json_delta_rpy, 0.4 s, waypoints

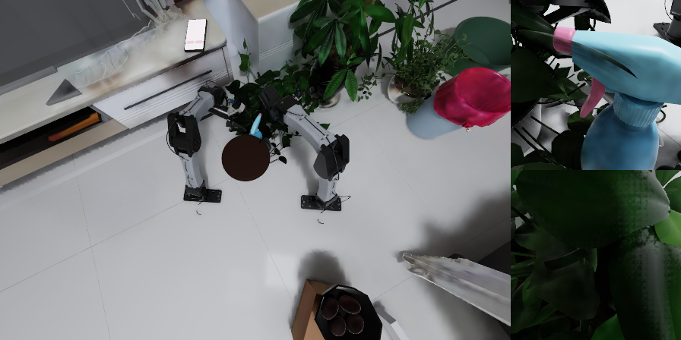R 415 -84 170, 59 -20 -79, -63 -73 -28, 50. L 357 89 156, -22 -91 -34, -98 20 7, 89. Camera -76 -12 882, 26 6 -97, 7 -100 -4

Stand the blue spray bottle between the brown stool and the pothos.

{"right": {"position": {"x": 0.3, "y": -14.0, "z": -14.4}, "rotation": {"roll": 0.1, "pitch": 0.8, "yaw": -4.5}}, "left": {"position": {"x": 5.4, "y": -7.6, "z": 3.8}, "rotation": {"roll": -1.5, "pitch": -3.5, "yaw": -3.0}, "grip": 0.98}}
